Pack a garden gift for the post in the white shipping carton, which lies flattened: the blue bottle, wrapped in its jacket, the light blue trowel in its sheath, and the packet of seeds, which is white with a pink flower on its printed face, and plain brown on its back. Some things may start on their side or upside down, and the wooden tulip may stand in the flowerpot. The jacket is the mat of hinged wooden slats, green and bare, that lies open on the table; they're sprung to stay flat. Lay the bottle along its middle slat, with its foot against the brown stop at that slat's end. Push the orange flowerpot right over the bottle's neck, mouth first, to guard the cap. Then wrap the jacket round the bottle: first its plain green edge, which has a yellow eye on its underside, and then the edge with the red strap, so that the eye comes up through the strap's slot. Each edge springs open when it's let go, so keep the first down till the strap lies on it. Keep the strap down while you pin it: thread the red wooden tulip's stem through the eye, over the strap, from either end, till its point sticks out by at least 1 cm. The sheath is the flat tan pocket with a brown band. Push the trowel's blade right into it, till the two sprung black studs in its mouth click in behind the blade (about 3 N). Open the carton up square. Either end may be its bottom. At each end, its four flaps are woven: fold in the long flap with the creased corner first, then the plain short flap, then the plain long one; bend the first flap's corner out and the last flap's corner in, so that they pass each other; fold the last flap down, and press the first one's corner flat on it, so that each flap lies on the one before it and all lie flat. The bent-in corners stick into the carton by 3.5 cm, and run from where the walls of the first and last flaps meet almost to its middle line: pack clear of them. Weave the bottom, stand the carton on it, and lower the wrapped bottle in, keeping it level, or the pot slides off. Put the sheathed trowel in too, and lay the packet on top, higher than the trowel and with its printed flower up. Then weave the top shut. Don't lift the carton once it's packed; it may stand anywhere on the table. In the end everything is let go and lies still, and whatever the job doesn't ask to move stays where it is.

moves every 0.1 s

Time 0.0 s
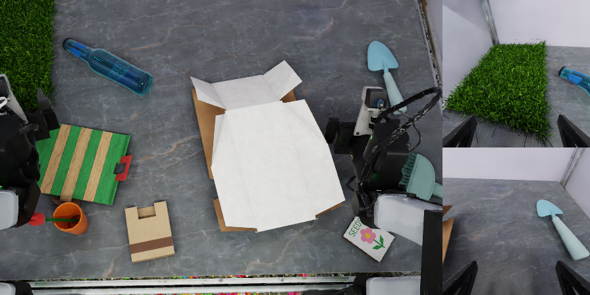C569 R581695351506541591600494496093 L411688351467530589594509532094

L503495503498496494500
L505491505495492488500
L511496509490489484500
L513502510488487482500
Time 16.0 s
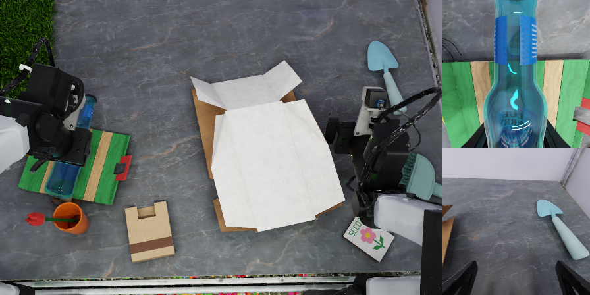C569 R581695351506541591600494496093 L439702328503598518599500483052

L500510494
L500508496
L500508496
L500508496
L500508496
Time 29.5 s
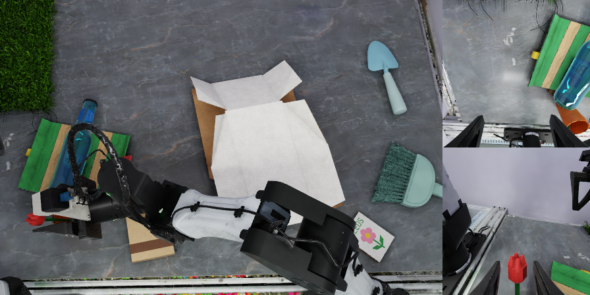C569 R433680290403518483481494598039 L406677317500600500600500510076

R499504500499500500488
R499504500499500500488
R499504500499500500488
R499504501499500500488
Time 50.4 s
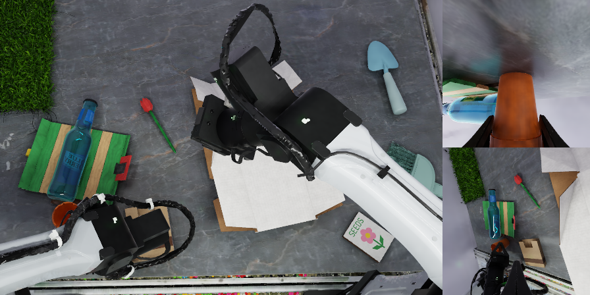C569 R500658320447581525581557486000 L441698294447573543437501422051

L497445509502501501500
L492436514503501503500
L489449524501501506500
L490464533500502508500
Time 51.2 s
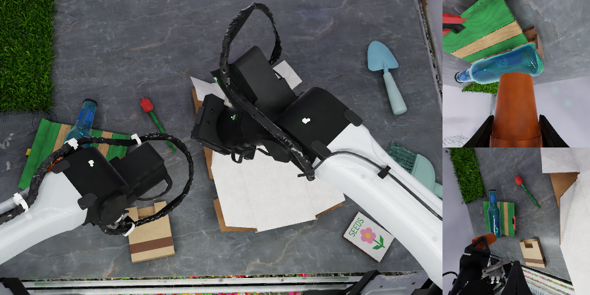C569 R500657320447581525581558486000 L443679310447574542440503420051

L504489543505491488500
L507491540507489484500
L507493534508487482500
L507494531509486480500
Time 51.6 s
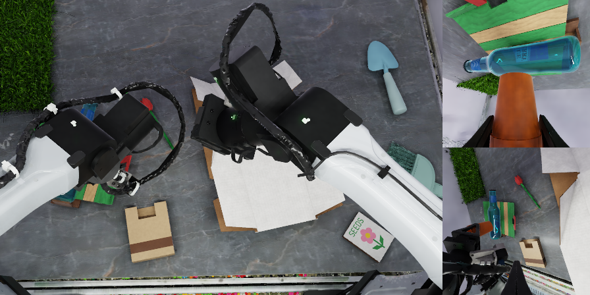C569 R500657320447581525581558486000 L443678322453579539452514413051

L507495531509485480500
L507495531510483479500
L508495533510483479500
L508495533511482479500
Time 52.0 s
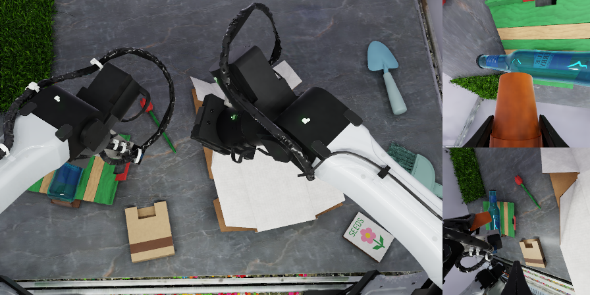C569 R500657320447581525581558486000 L443678330461584537470526408051

L508495533511482478500
L507495534511482478500
L507495534512482478500
L508495535512482478500
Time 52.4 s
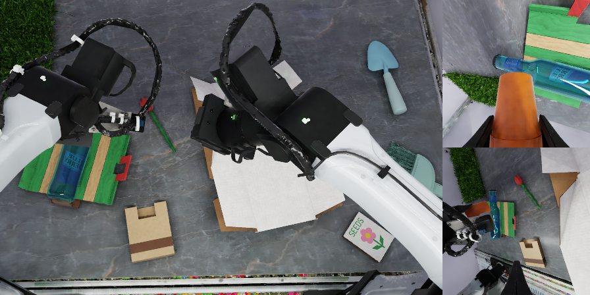C569 R500657320447581525581558486000 L443679336469588537489535407051

L509495535512482478500
L509494537512481477500
L508494537513481477500
L508493537513481477500
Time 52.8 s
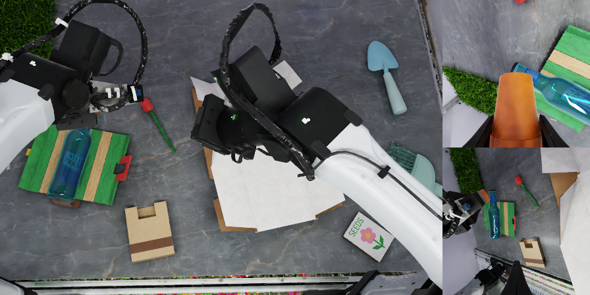C569 R500657320447581525581558486000 L444680345480590538515542410051

L508494536513481477500
L509493537513481477500
L507499533511481477500
L506505529510481478500
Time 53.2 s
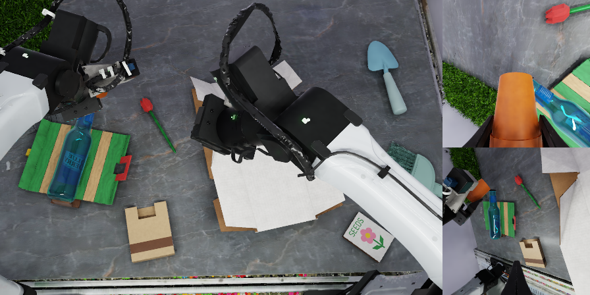C569 R500657320447581525581558486000 L444683352489590541539542418051

L506504529510481478500
L506504529511480478500
L506504529511480477500
L506503529511480477500
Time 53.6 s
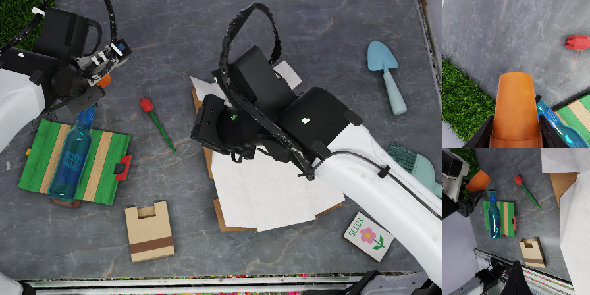C569 R500657320447581525581558486000 L445685357497589545557539428051

L506502528512480477500
L506501528512481477500
L505501527512481477500
L505500528513480477500
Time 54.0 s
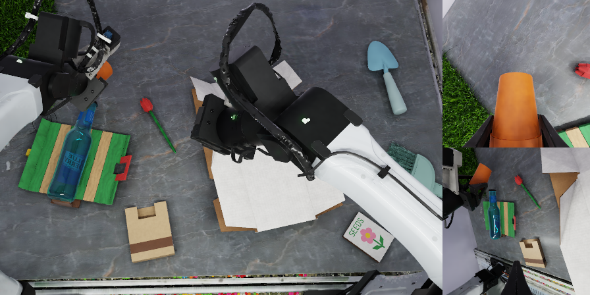C569 R500657320447581525581558486000 L445689362505586551578529444051

L504500526513480477500
L505499525513480477500
L504499524514480477500
L503498524514480478500
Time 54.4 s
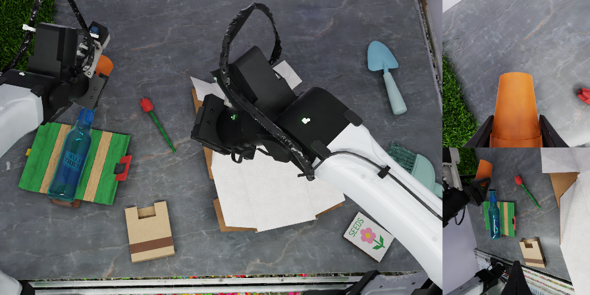C569 R500657320447581525581558486000 L446693364509582557590518459051

L502498522514480478500
L502496521514480477500
L502499519513484483500
L501500518512489488500
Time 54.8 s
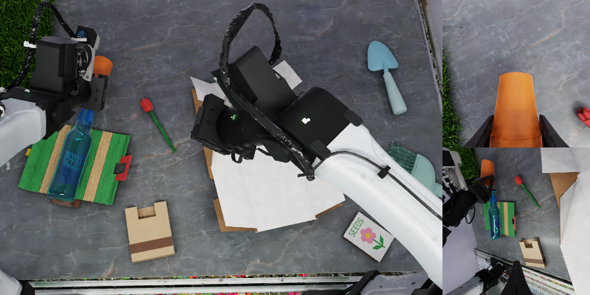C569 R500657320447581525581558486000 L446698366512576564598503478051

L501500518511493493500
L501499516510495495500
L500495515509496497500
L501486515509497497500
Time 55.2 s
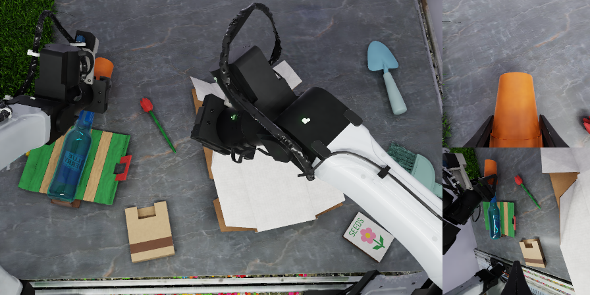C569 R500657320447581525581558486000 L446701367512574567598500481051

L501478515509498498500
L501478514508499498500
L501479513508499498500
L501479513508499499500
L501479513508498499500
L501479513508498499500
L501479514508499499500
L500479514508499498500
L500479514508499498500
L501479513508499499500
L501479513508498499500
L501479513508498499500
L500479514508498499500
L500479514508498498500
L500500500500500500500
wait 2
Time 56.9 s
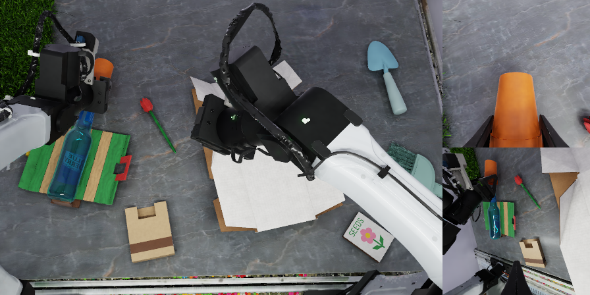C569 R500657320447581525581558486000 L446701366512574566598500482051

L499497503
L499496504
L500496504
L500496504
L500496504
L500496504
L500496504
L500496504
L500496504
L500496504
L500496504
L500497503
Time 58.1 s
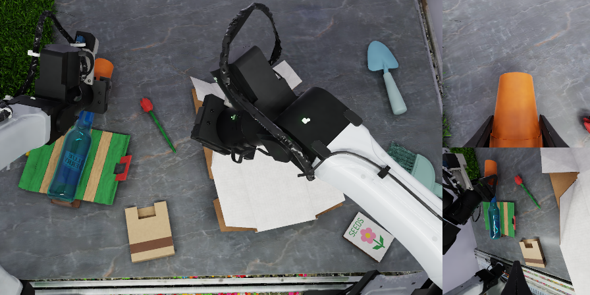C569 R500657320447581525581558486000 L446701367512574566598500482051

L500497503
L500498501
hold
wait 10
L499484509506498499500
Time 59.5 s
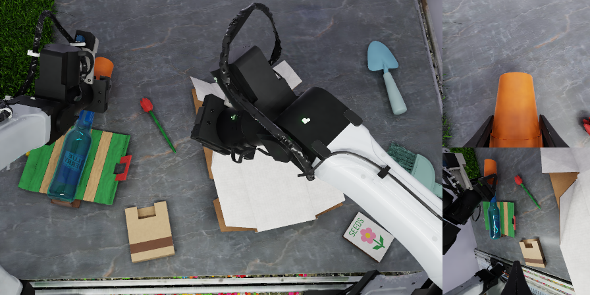C569 R500657320447581525581558486000 L446701367512573567598500482051

L498469518511497499500
L499464520513497498500
L500461521513497498500
L501468516510498498500
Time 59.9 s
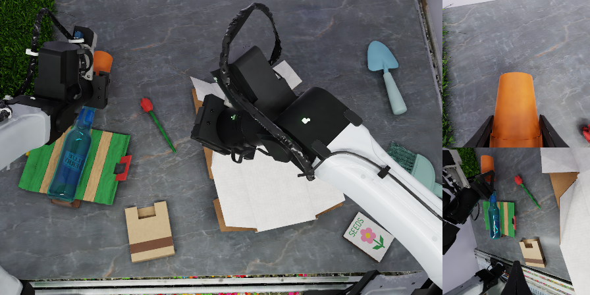C569 R500657320447581525581558486000 L446698369512570570598500483051

L501475512507498498500
L501482507504499499500
L501487505503499499500
L501489504502500499500
L501492502
L501494502501500499500
L501493502
L500493502
L501494502
L501494502
L501493502
L500493502
L500493502
L500494502
L501493502
L501494502
L501493502
L500493502
L500493502
L500494502
L500493502
L500493502
L501493502
L501493502
L501494502
L500493502
L500493502
L500494502
L501493502
L501493502
L501493502
L500493502
L500493502
L500494502
L501494502
L501494502
L500494502
L500493502
L500493502
L501494502
L501494502
L501493502
L500494502
L500494502
L500494502
L501494502
L501494502
L501494502
L500494502
L501494502
L501494501
L501494502
L500494502
L500494502
L500494502
L501494502
L501494502
L501494502
L500494502
L500494502
L500494502
L501494501
L501494501
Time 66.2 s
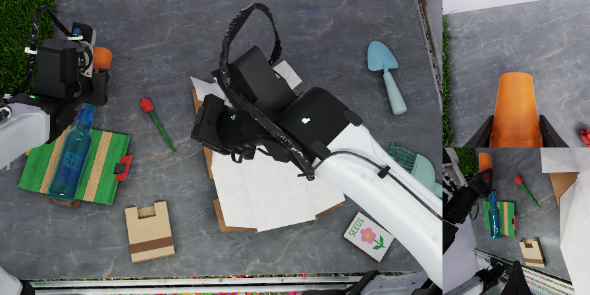C569 R500657320447581525581558486000 L447697370512568572599500483051

L501495501
L500495501
L500496501
L500496501
L502488502501501500500
L503481503502502500500
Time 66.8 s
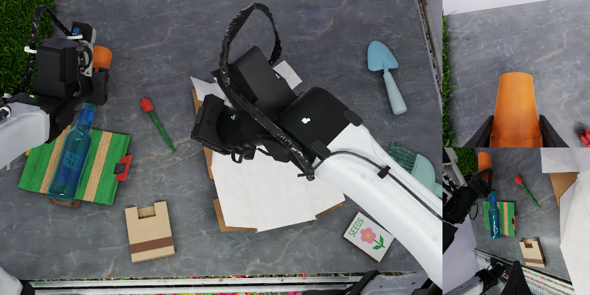C569 R500657320447581525581558486000 L447696371512568572599500483051

L502485503
L501493501501501500500
L501504498
L500509497498501501500
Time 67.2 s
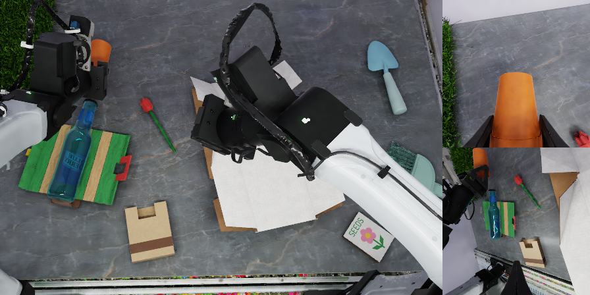C569 R500657320447581525581558486000 L447692372513566574599500483051

L500510497
L500510497
L500509497
L500509497
L500509497
L500509497
L500509497
L500510497
L500509497
L500509497
L500509497
L500509497
L500509497
L500509497
L501508498
L501506499
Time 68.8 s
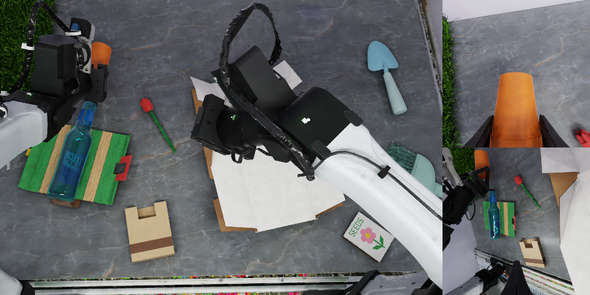C569 R500657320447581525581558486000 L447694371512567573599500483051

L501504500
L500503500
L500502500
L500502500
L501502500
L501502501
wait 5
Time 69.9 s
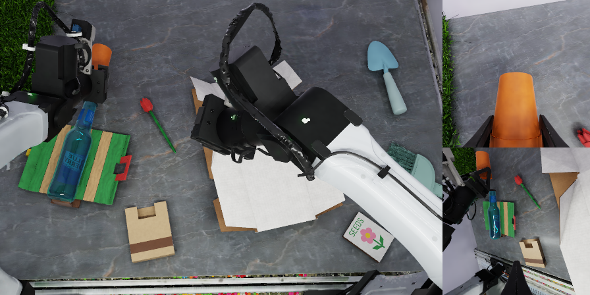C569 R500657320447581525581558486000 L447694371512568572598501483051

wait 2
L500498501
L500498501
L500504497497499500500
L500509494495499500500
L499509494495499500500
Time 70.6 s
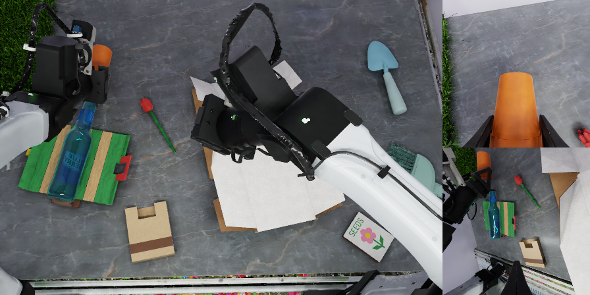C569 R500657320447581525581558486000 L447695371512569572598501483051

L498511492494499500500
L498512490494498500500
L499512489493498500500
L499512490494498499500
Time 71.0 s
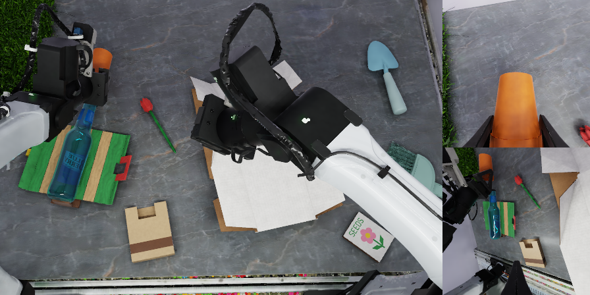C569 R500657320447581525581558486000 L447697370512570570598501483051

L498512488494498499500
L498511487495498499500
L497510485496499499500
L498506487497499499500
